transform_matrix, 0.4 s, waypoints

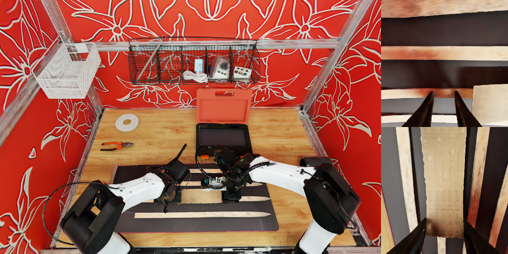R 228 -60 43, 2 21 -98, 100 -2 1, 58. L 219 160 20, 19 2 -98, 0 -100 -2, 37. Camera -124 69 875, 65 0 -76, -1 -100 -1
right matrix: 0.018 1.000 0.015 0.228 0.977 -0.021 0.210 -0.060 0.211 0.011 -0.977 0.043; gripper: 0.058
left matrix: 0.981 -0.003 0.194 0.219 -0.007 -1.000 0.016 0.160 0.194 -0.017 -0.981 0.020; gripper: 0.037

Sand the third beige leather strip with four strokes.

right matrix: 0.011 1.000 0.005 0.225 0.980 -0.012 0.200 -0.076 0.200 0.003 -0.980 0.026; gripper: 0.042
left matrix: 0.982 -0.001 0.190 0.219 -0.005 -1.000 0.021 0.160 0.190 -0.022 -0.982 0.014
